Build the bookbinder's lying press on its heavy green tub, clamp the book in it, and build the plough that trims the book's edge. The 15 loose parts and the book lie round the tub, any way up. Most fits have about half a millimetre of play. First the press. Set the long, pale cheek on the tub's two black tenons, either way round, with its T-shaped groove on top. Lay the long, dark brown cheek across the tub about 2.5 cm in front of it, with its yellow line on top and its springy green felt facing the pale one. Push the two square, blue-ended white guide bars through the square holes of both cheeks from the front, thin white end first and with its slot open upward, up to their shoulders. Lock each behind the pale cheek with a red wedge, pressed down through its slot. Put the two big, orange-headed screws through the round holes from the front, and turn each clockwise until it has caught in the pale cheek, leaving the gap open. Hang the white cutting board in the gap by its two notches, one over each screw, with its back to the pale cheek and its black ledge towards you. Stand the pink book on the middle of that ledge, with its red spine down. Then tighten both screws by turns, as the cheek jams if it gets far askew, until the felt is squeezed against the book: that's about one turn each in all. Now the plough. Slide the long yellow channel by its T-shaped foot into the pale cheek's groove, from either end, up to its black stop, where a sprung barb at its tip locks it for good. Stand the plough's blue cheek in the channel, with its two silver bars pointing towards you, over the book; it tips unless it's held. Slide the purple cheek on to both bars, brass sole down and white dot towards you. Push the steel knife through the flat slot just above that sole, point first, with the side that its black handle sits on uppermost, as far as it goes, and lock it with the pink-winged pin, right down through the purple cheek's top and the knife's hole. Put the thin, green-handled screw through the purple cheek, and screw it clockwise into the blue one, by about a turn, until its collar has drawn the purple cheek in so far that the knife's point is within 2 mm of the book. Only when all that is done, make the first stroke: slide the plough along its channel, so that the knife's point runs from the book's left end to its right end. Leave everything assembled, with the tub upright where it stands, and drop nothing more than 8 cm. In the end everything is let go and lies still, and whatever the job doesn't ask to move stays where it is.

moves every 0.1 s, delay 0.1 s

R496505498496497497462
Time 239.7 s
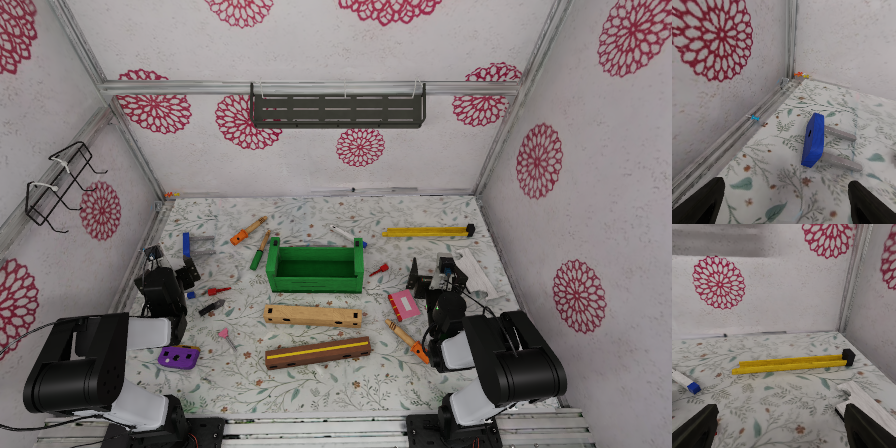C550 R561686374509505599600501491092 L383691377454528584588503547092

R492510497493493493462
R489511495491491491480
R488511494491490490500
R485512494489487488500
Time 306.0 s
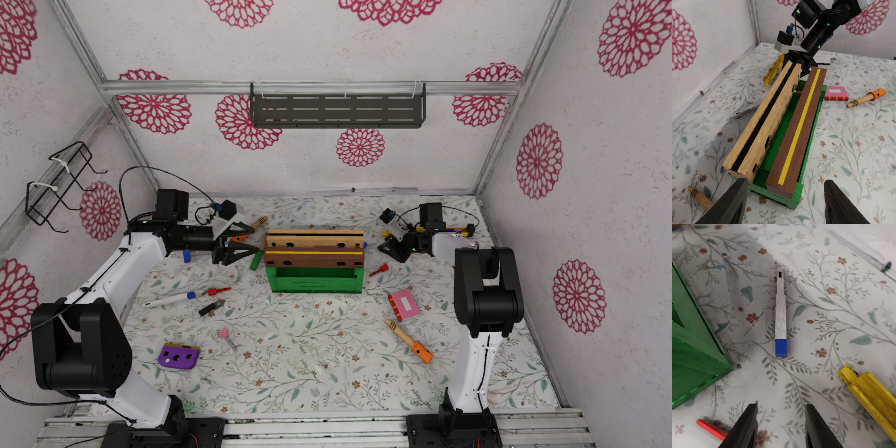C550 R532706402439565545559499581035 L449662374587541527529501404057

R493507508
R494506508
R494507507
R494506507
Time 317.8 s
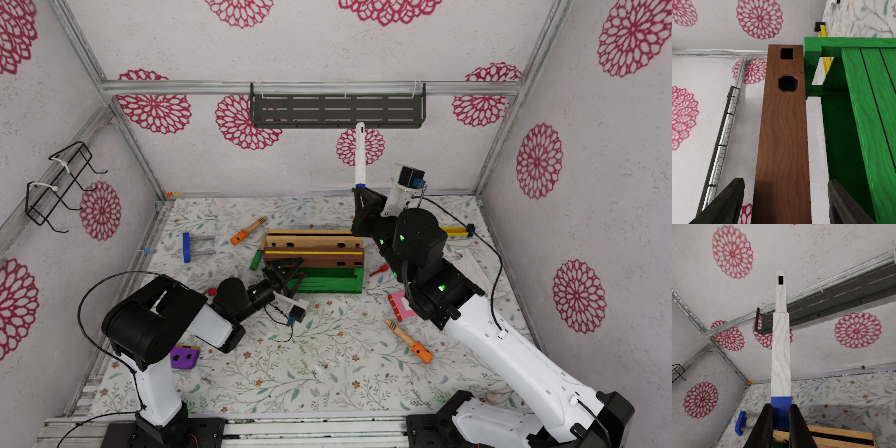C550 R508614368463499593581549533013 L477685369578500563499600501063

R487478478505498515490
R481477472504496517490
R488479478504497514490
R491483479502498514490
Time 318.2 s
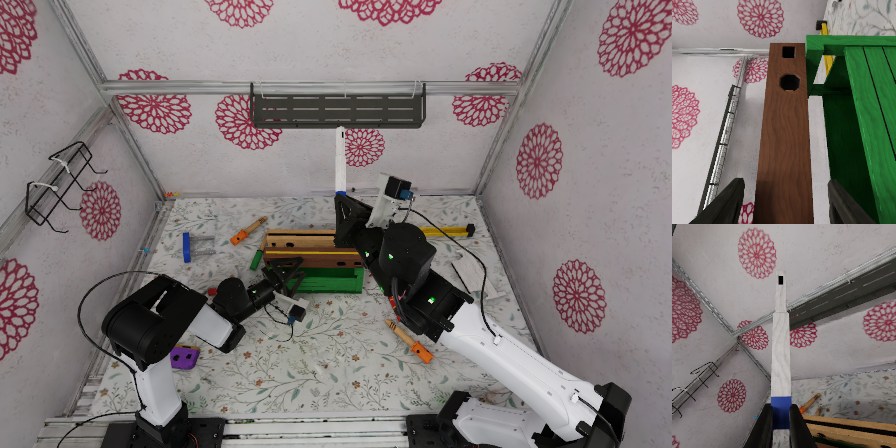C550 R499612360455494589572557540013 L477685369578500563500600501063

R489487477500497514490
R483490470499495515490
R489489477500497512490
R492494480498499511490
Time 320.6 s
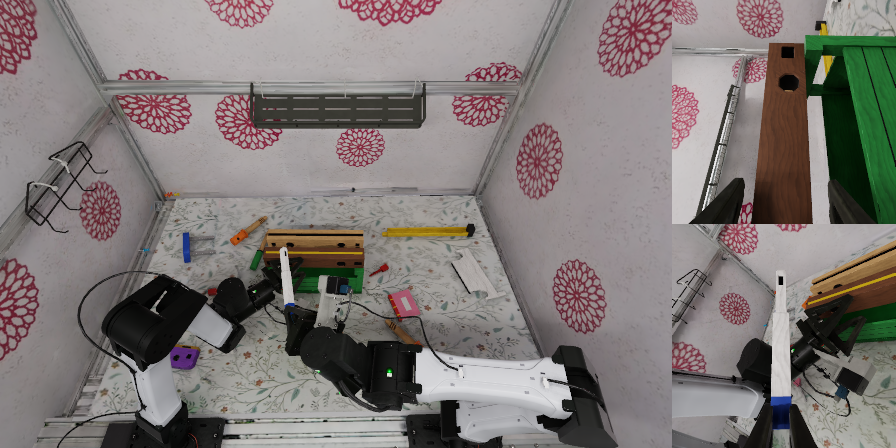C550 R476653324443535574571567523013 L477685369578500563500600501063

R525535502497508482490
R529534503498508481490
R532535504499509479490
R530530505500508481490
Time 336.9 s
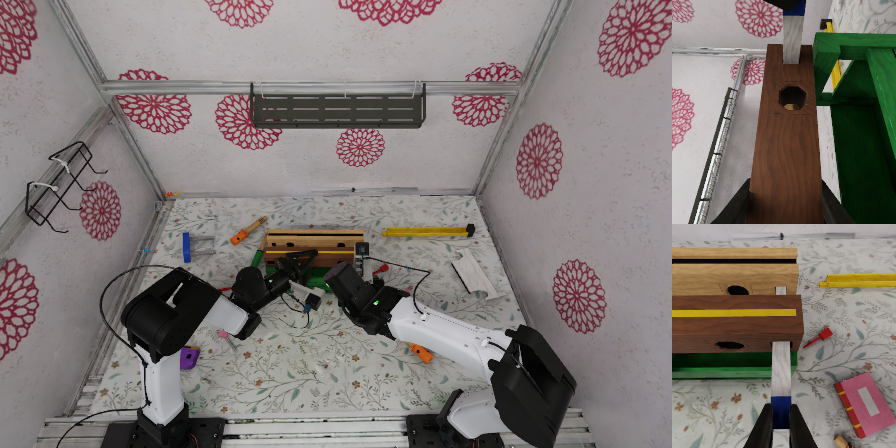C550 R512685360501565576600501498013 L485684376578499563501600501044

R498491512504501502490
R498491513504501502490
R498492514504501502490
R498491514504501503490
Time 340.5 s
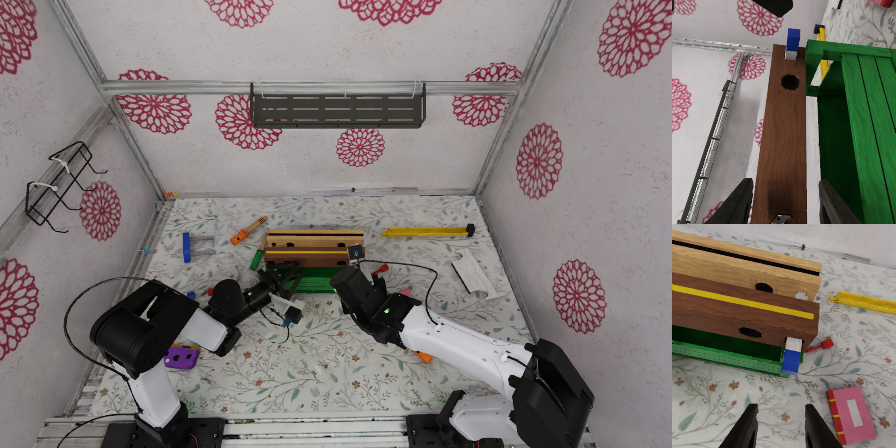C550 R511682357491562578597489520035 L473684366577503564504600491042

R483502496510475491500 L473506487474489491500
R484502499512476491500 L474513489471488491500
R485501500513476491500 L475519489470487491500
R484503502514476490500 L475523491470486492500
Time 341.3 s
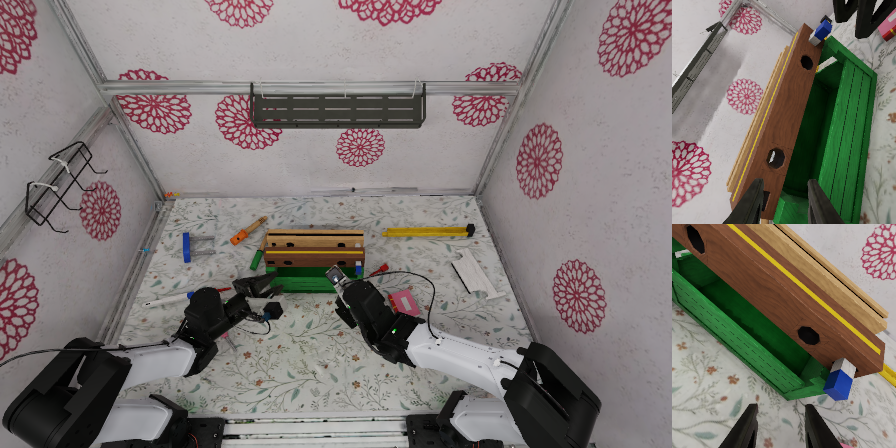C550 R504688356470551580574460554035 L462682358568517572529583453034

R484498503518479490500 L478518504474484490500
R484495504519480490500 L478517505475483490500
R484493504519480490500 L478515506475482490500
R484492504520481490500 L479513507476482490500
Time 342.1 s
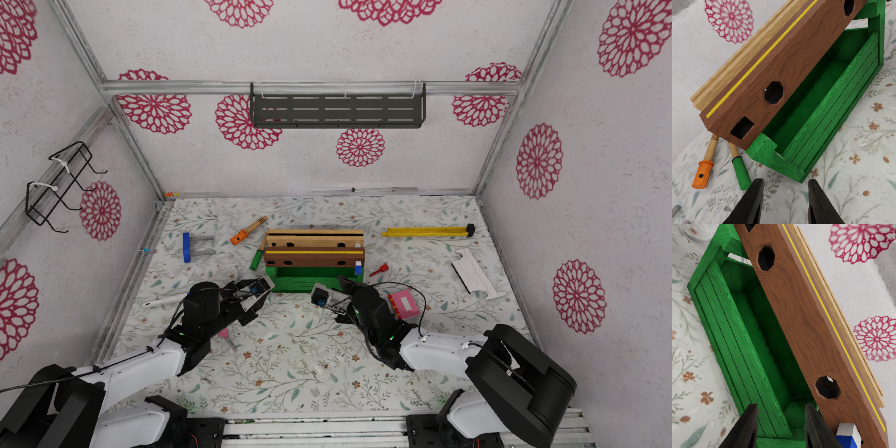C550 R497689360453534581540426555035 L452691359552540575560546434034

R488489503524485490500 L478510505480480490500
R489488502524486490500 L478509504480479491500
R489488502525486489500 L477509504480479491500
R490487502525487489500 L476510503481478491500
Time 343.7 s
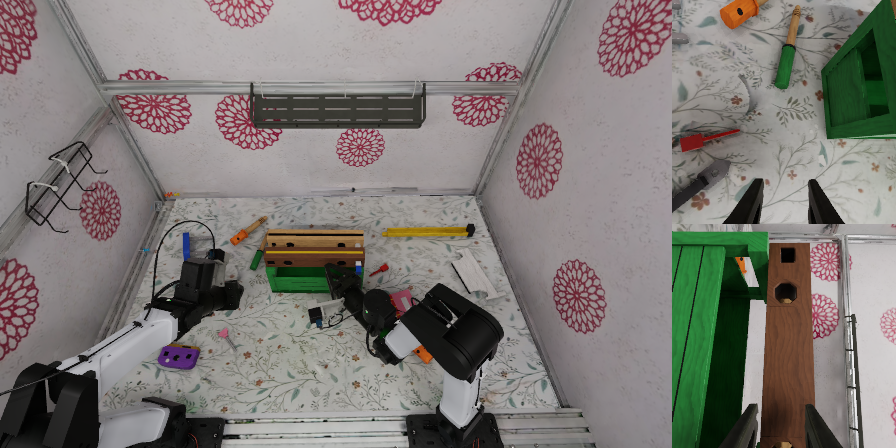C550 R491686368438503578498400503035 L430700361518576562598480497034

R497495497502498502500 L473507492484473496500
R497497497 L473506491484473497500
R498498498 L474506490484473497500
R499500498 L474505489485473498500
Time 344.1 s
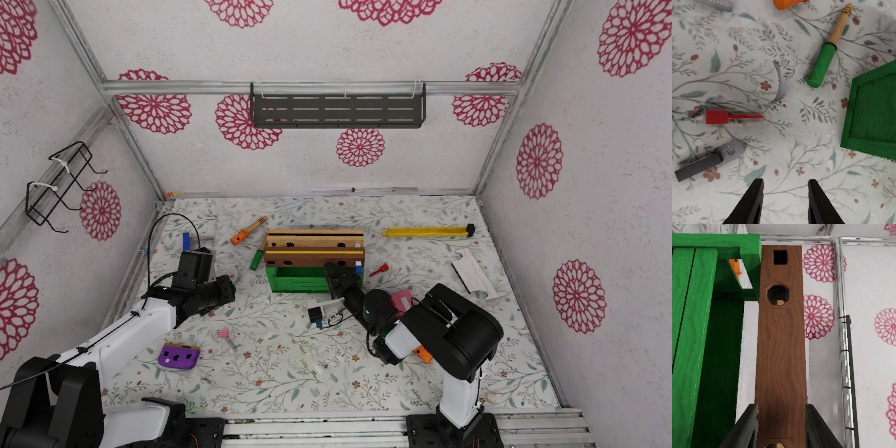C550 R491684368437501578500400501035 L425700361510583555594473523034

L473505488485472499500
R500502499 L473504487485472499500
R500503500 L473503487485472500500
R501503500 L474502486486472501500
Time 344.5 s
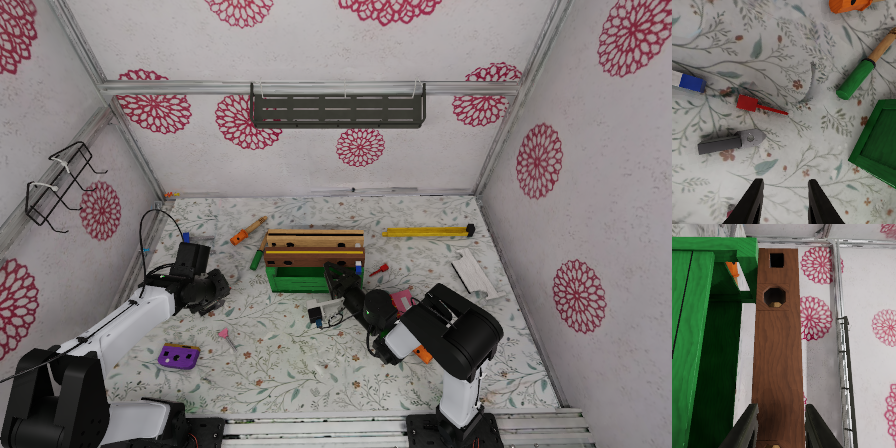C550 R490684368436500577500400500035 L420699360502588547583472549034

L474502486486472501500
L474501485486471502500
L473500485486471502500
L474499486486471503500
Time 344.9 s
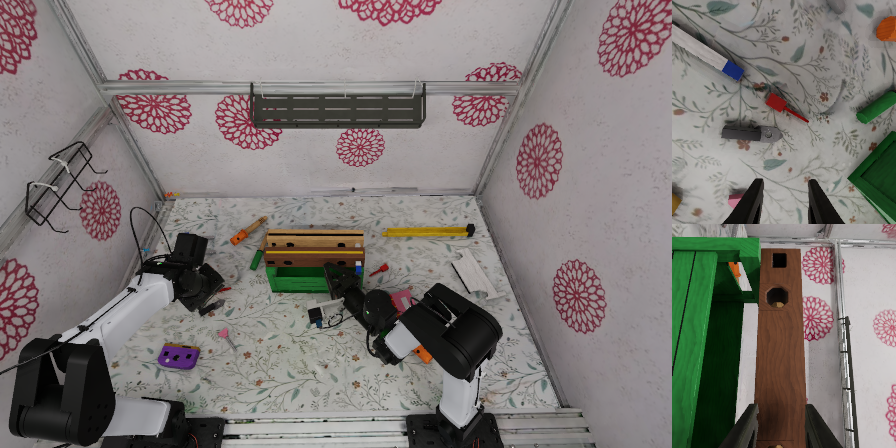C550 R490684368436500577500400500035 L415698359495593537565475571034

L474498485486471504500
L475498486486471505500
L475497486486471505500
L475497488486471506500
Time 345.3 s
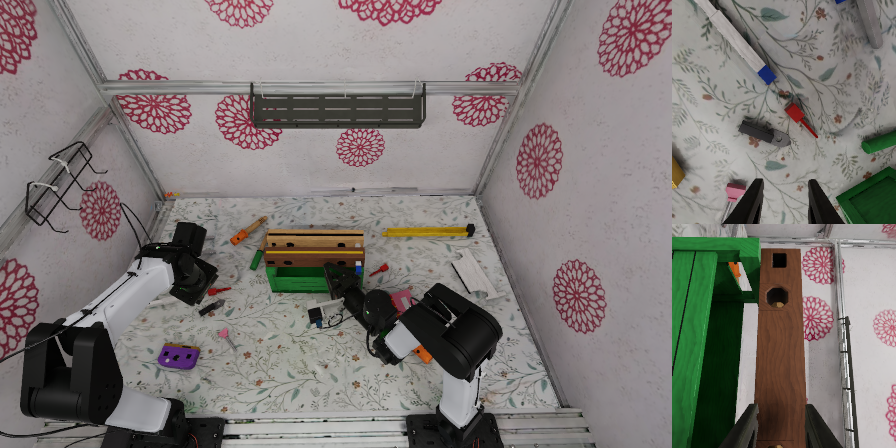C550 R490684368436500577500400500035 L410696360489596527543480588034

L476496490486471507500
L478497493486471508500
L479498496486471509500
L479501499487471510500
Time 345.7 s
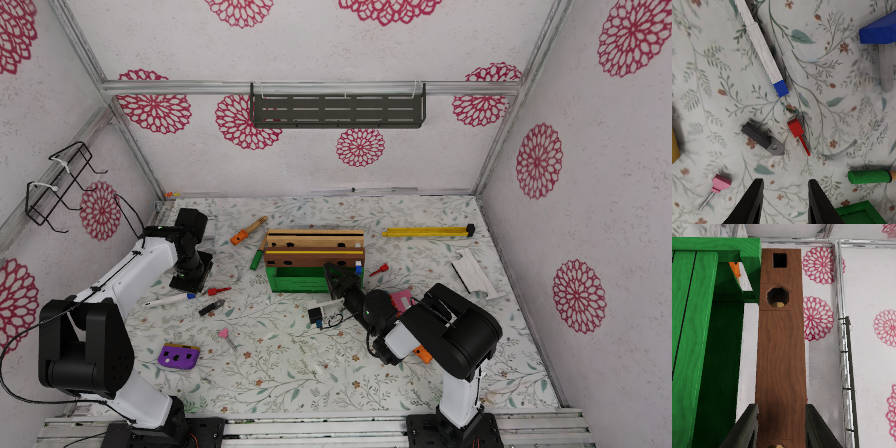C550 R491684368436501577500400501035 L407694363482597517517486598034

L479503501488471511500
L478509500489474511500
L479512499491478510500
L480513495492482510500
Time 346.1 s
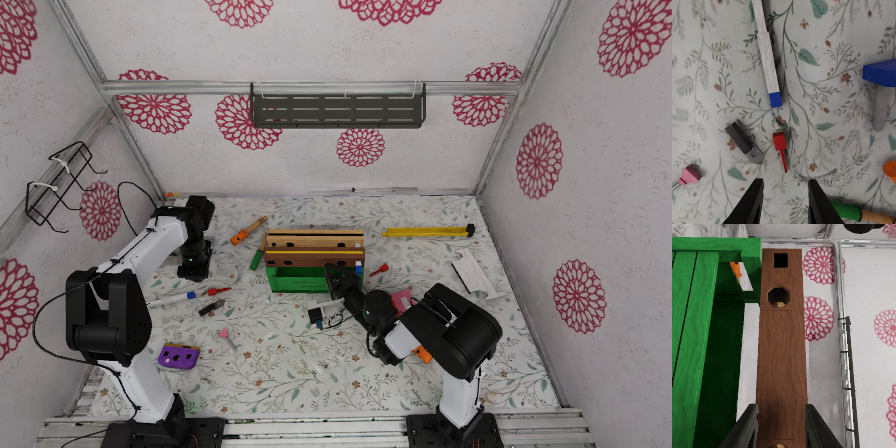C550 R491685368436501577500400501035 L404696370476597507492491599034

L482508492492488509500
L485508489492493508500
L486508486491496507500
L486510485490498507500
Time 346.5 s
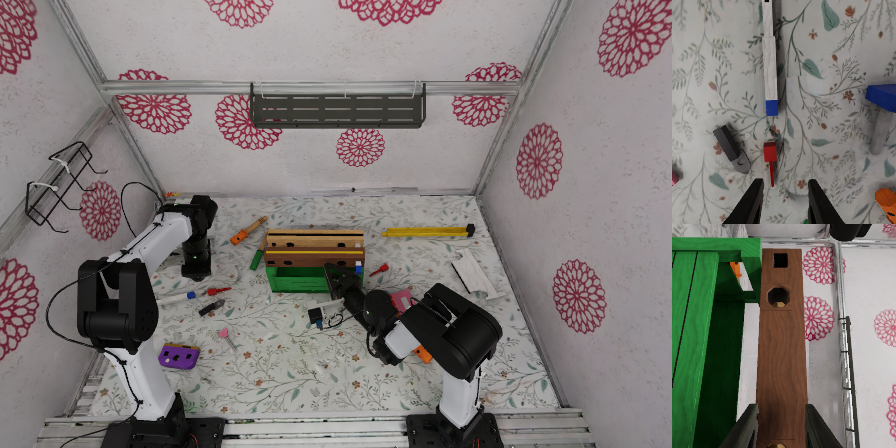C550 R491685368436501577500400501035 L402699372473596503480491598034

L487512484490499507500
L487513484490499506500
L487513484490499506500
L487514484490499506500
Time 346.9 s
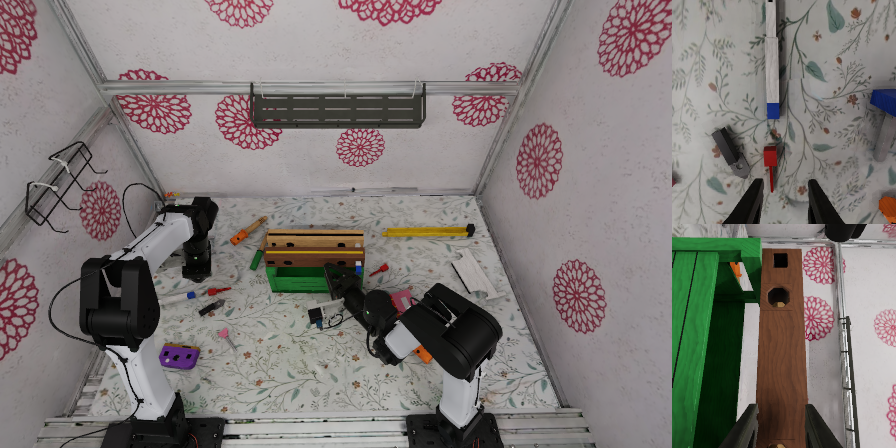C550 R491685368436501577500400501035 L402701372473596501478493597034

L488513483490500506500
L488510483491500506500
L488507484491500506500
L489506484491500506500
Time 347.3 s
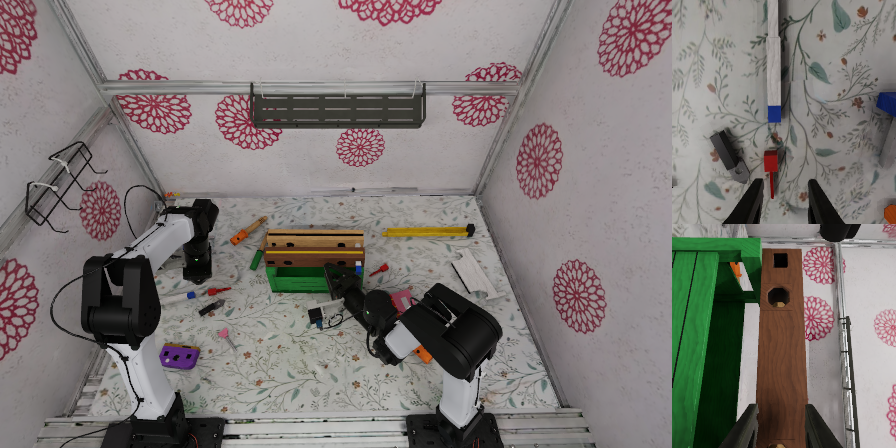C550 R491685368436501577500400501035 L402703372472596500477494597034

L489505484491501506500
L489505484491501506500
L490505485491501505500
L493504487493501504500
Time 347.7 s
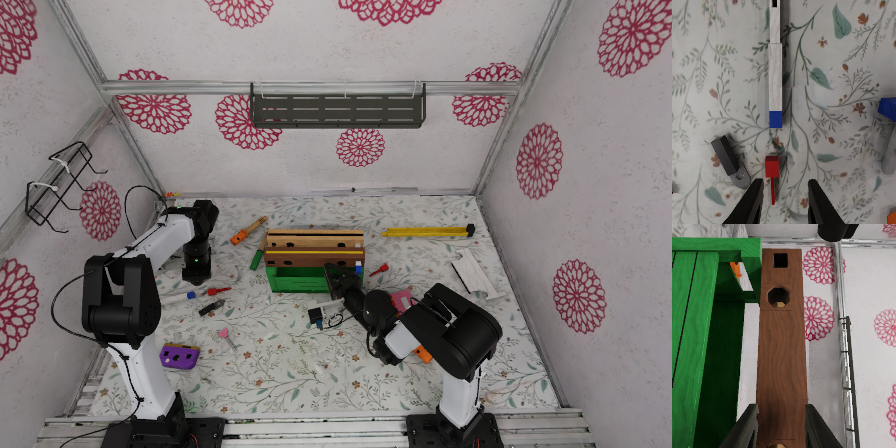C550 R491685368436501577500400501035 L400703371470595498477495597034

L496502491495501502500
L499500495497501501500
L500499498
hold
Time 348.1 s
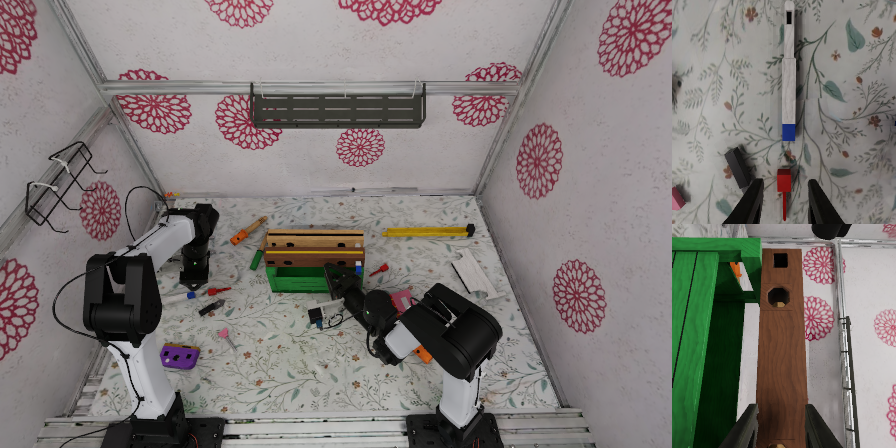C550 R491685368436501577500400501035 L399704368467594492477500597034

L501499502
L501499502
L501499502
L501499502
L501499502
L501499502
L501499502
L501499502
L501499502
L501500502
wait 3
L496512503502498500500
L492522505502497500500
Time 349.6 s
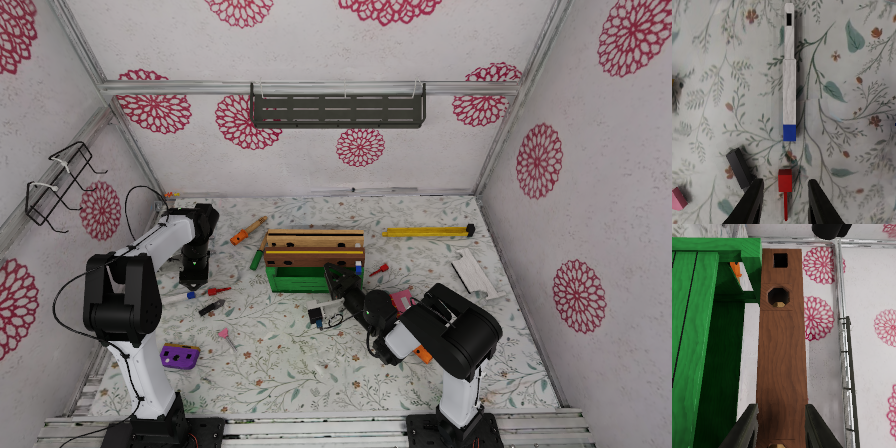C550 R491685368436501577500400501035 L398704368467594492478500597034

L491524505502497500500
L490526501
L492523500501500500500
L494519499
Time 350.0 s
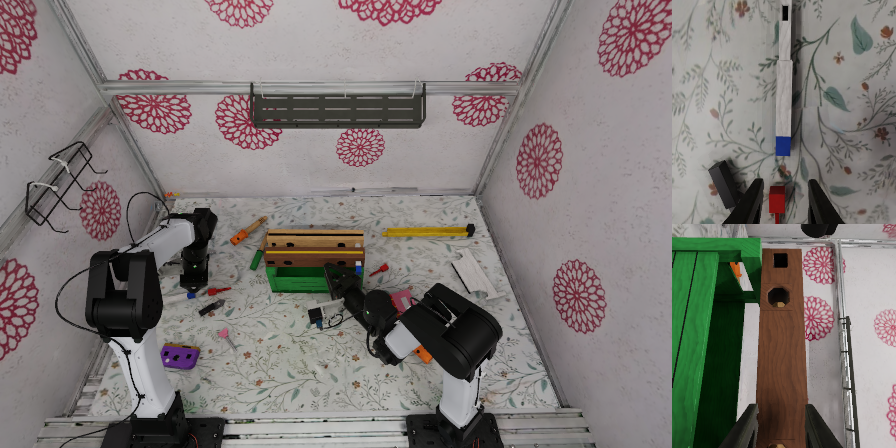C550 R491685368436501577500400501035 L396710369467594492475499597034

L494518499
L494516498
L494515497500501501500
L495512497
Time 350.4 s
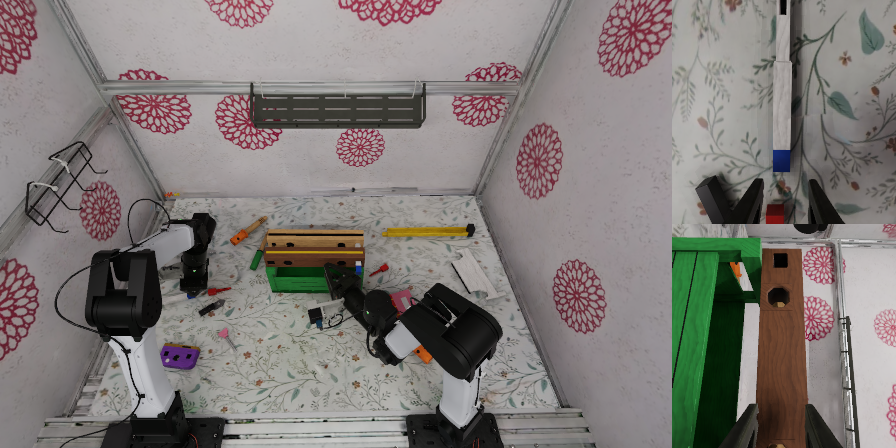C550 R491685368436501577500400501035 L395714368467594493476499597034

L496512497
L495512496499500501500
L495511495
L495510495
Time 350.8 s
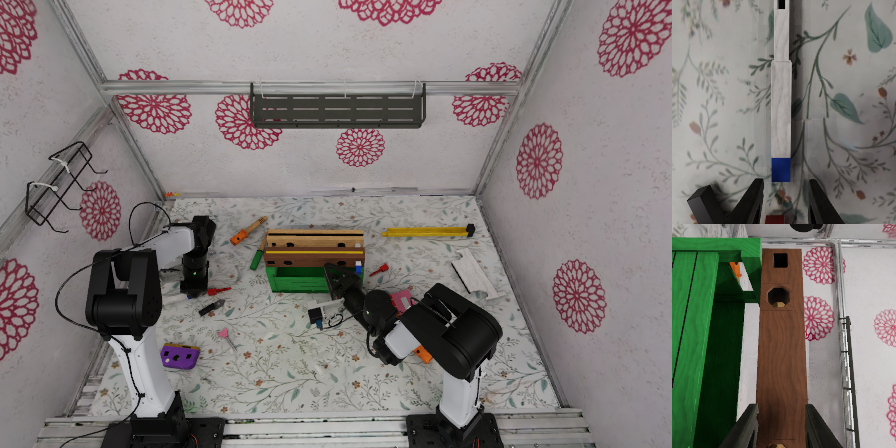C550 R491685368436501577500400501035 L394717368467594493476499597034

L495509494499498501500
L496508495
L496507495
L497506495
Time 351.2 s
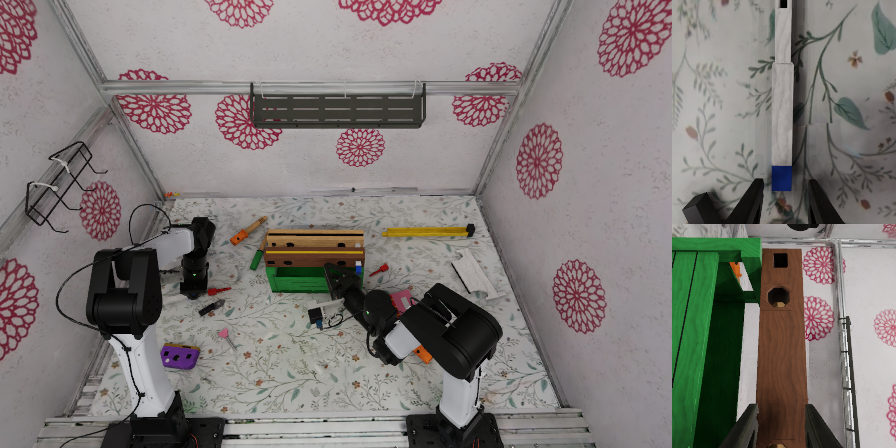C550 R491685368436501577500400501035 L394718368468594493476499597034

L497505495
L497505495
L497503496
L498501499
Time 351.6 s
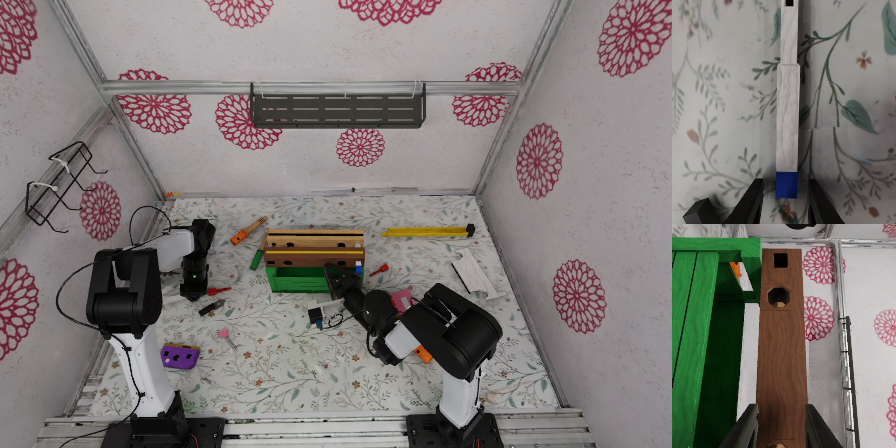C550 R491685368436501577500400501035 L393719367468594492476500597034

hold
hold
hold
hold
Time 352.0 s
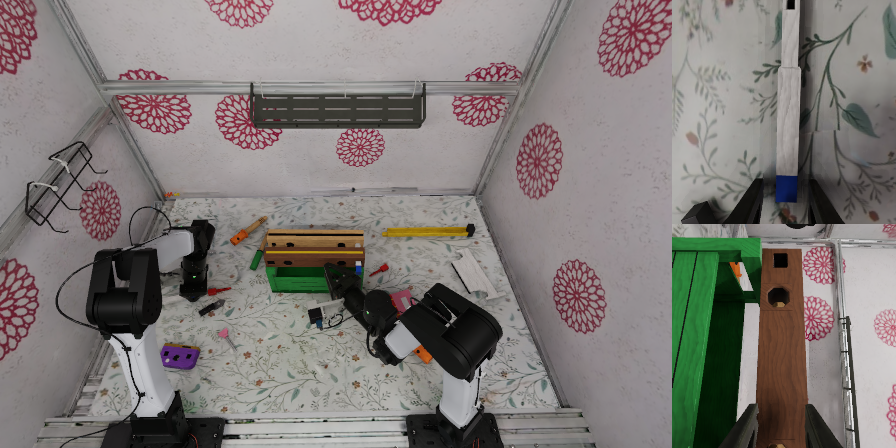C550 R491685368436501577500400501035 L393719367467594492475500597034

hold
L500500499500500500466
L500500499500500500466
L500500500500500500486
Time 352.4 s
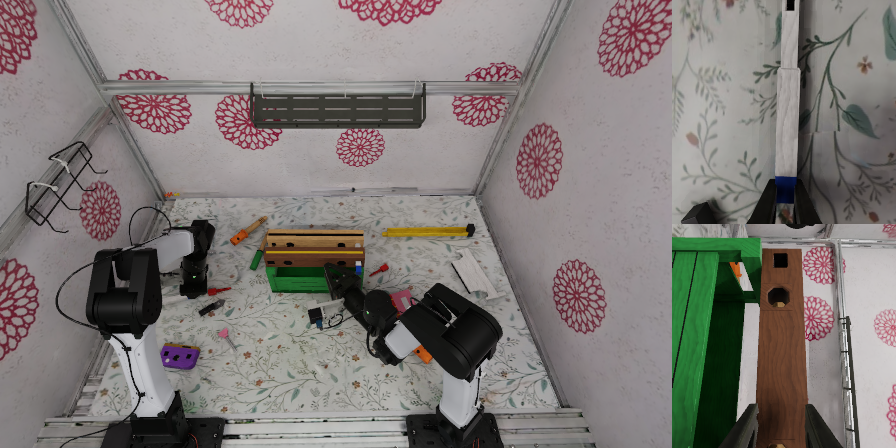C550 R491685368436501577500400501035 L393719367467594492475500597013

L501500500500500500487
L500500500500500500487
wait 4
R499500499500499500535 L501485500500501499490
R498500499500499500535 L502470499
R498500499500499500518 L502468499500502499490
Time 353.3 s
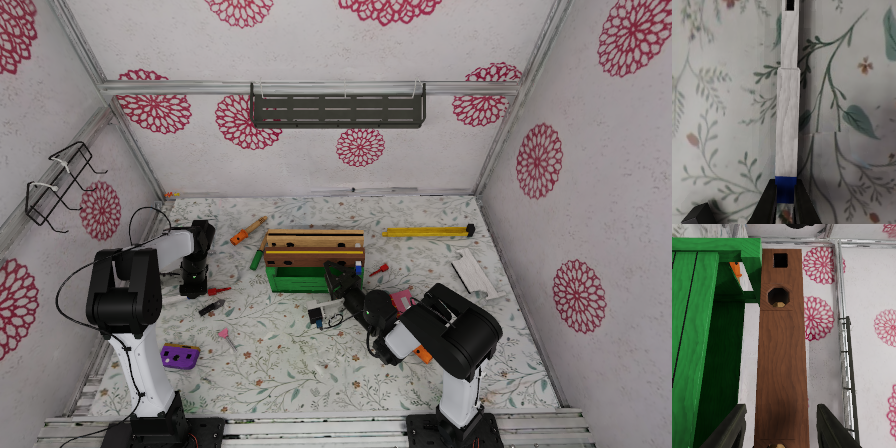C550 R491685368436501577500400501060 L393719366467594491475500597013

L511459500501507499490
L521454498502511498490
L519461498502510498490
L526465492501514497490
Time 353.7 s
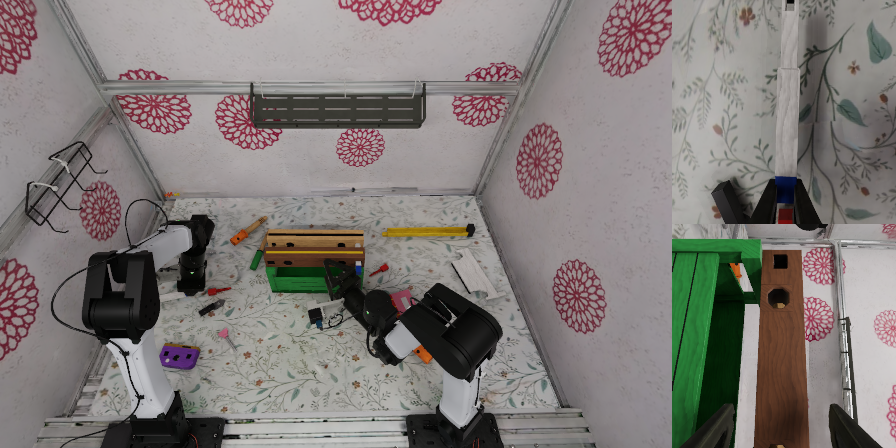C550 R490685367436501577500400501069 L395711366466594492478501598013

L529469485499517496490
L530473482498517495490
L534473478498520495490
L536473477499523495490
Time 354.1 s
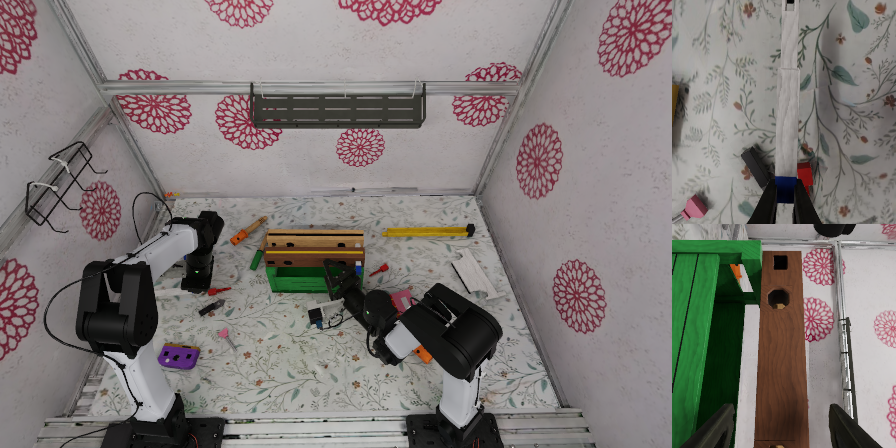C550 R490685367436501577500400501069 L403704363467594497493501600013

L528479481499519496490
L529478481499520496490
L530480480499522496490
L533480475499525496490
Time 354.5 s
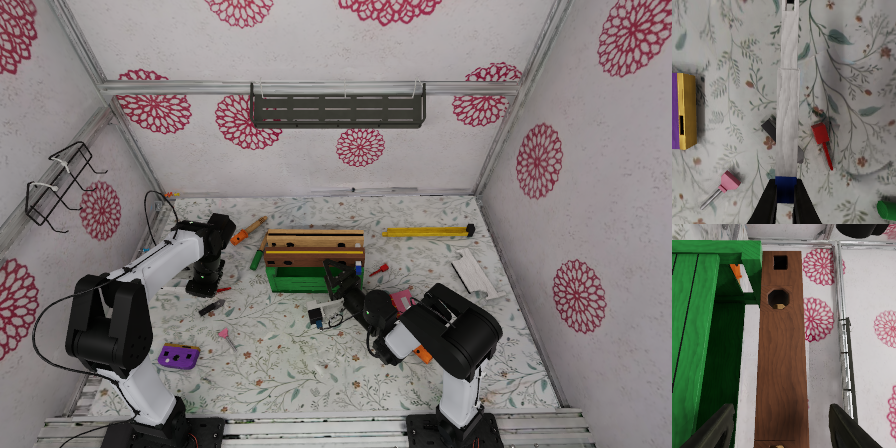C550 R490685367436501577500400501069 L411699358468595503512501599013

L536479473500528496490
L533480474500528496490
L531483474499528496490
L530486475499528497490
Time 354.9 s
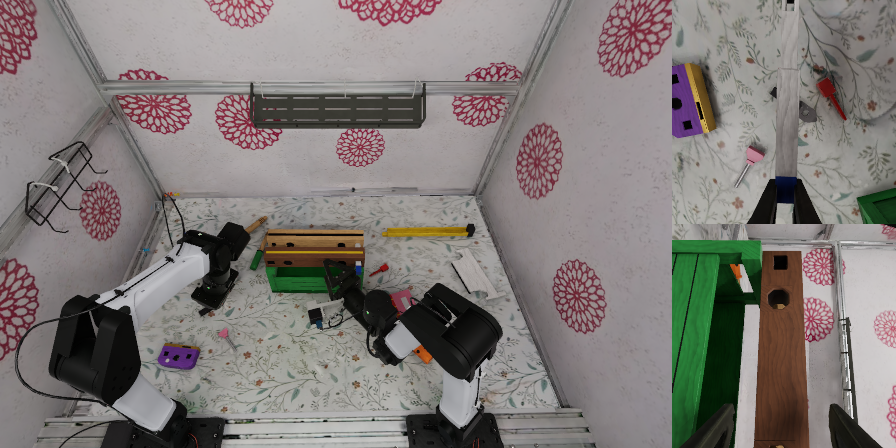C550 R490685367436501577500400501069 L422694350471595512540501592013

L530487475499529497490
L529488477500529497490
L528487478500529496490
L528488480501528496490
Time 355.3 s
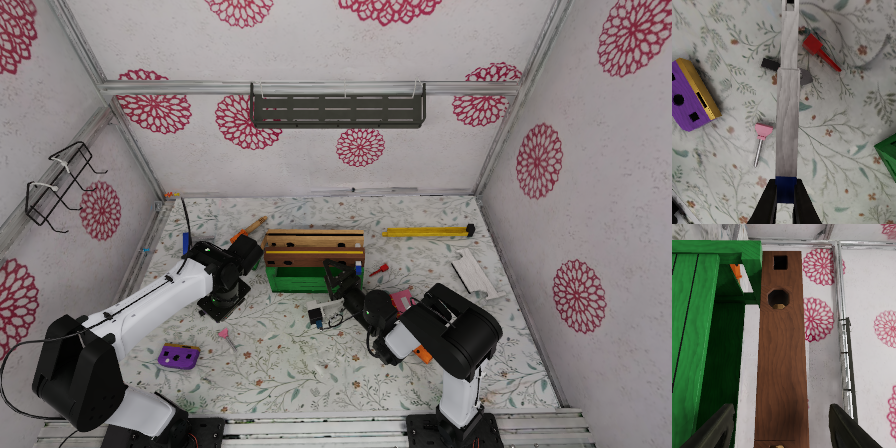C550 R490685367436501577500400501069 L430692344475595518561501579013

L529488482502529496490
L529489482502529496490
L530489484502529496490
L529488485502529495490
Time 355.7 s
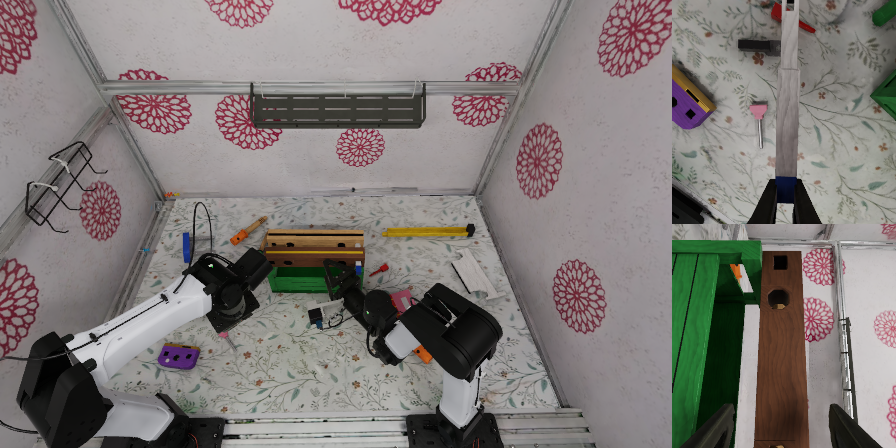C550 R490685367436501577500400501069 L437690338481595524580501559013

L529489485502529495490
L529489485502529495490
L530488485503529496490
L532484489504530495490
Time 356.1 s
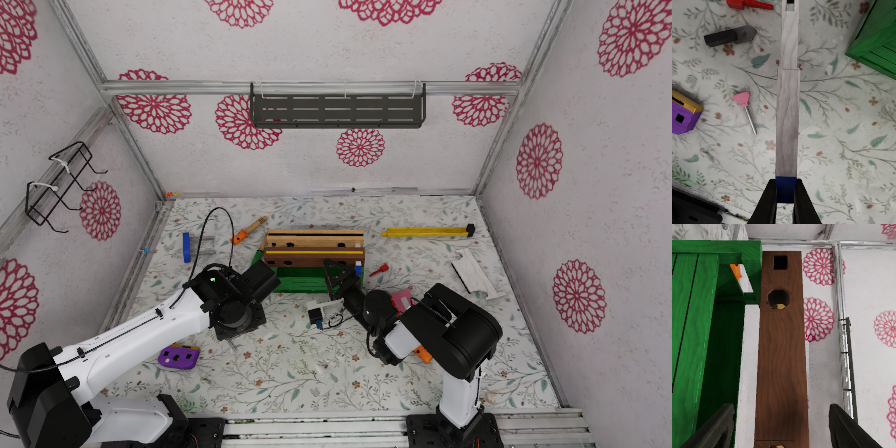C550 R490685367436501577500400501069 L445688333489595528593501536013

L532482493505528494490
L526483498504521493490
L526485502503520494490
L527486505503519495490
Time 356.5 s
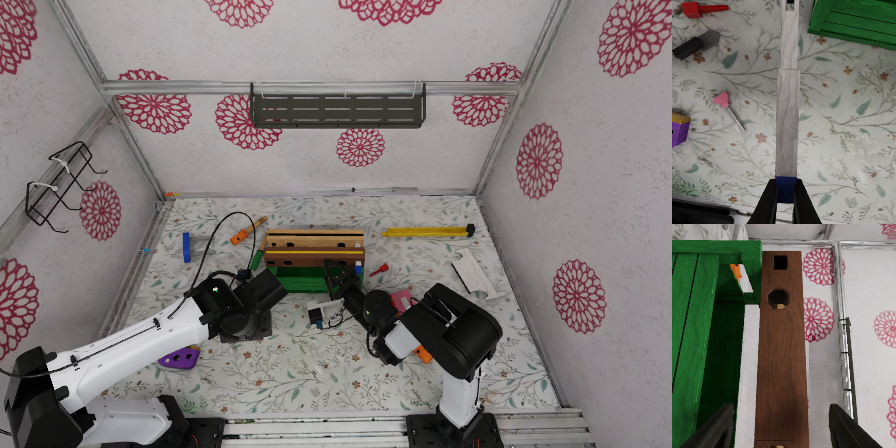C550 R490685367436501577500400501069 L450687330495595531599501513013

L526486506503517494490
L520489508503512495490
L514492510502508496490
L510492511502506496490
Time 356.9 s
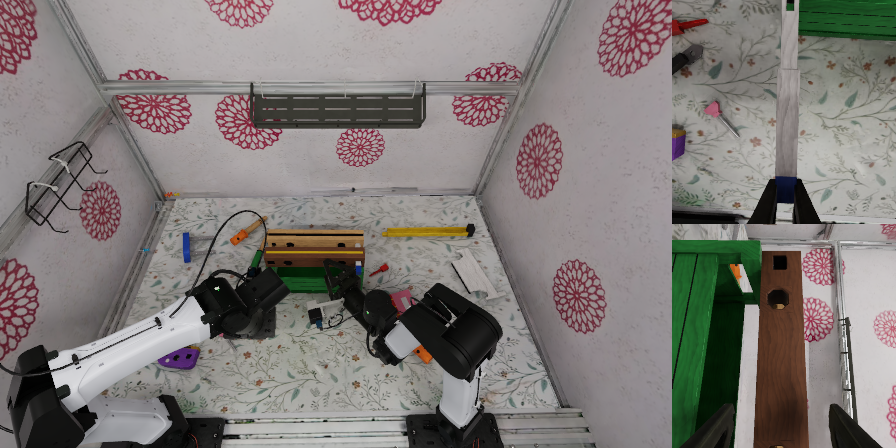C550 R490684367436501577500400501070 L453686331498595531600501501013

L509492512503504496490
L508492513503503496490
L508492513503503497490
L509492511503503497490
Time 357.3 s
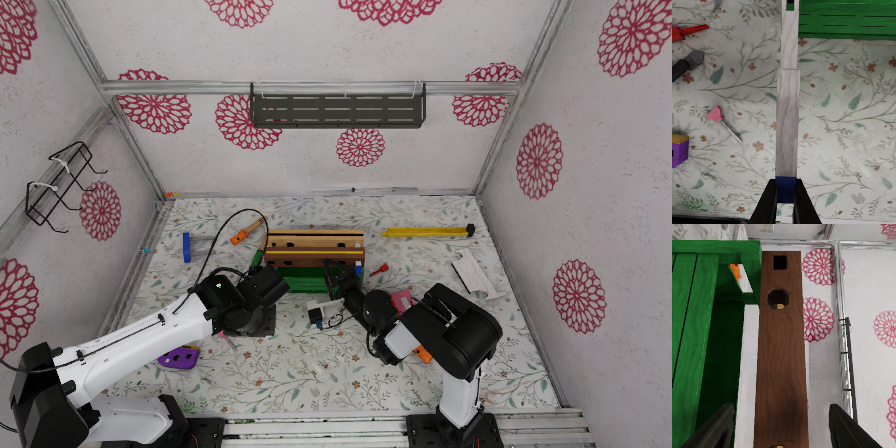C550 R490684367436501577500400501070 L452687332497595531600503500013

L510490510504503496490
L511489509504503495490
L511488508504503495490
L510488508504502495490
